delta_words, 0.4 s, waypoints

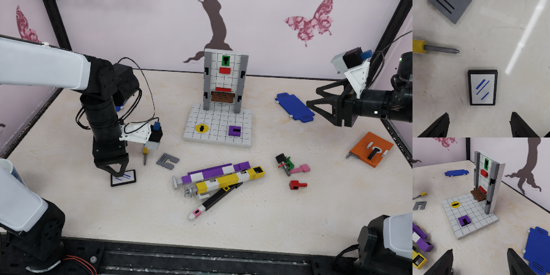R 268 348 506, -73 32 60, 61 -7 79, 58. L -197 484 415, 2 100 0, 26 0 -97, 67. Camera 543, 2 69 72, 100 -3 0

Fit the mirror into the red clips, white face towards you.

R left 2 down 2 near 8 tipnear 3 ccw 1 tipleft 3 open 1 L near 1 tipaway 0 open 1
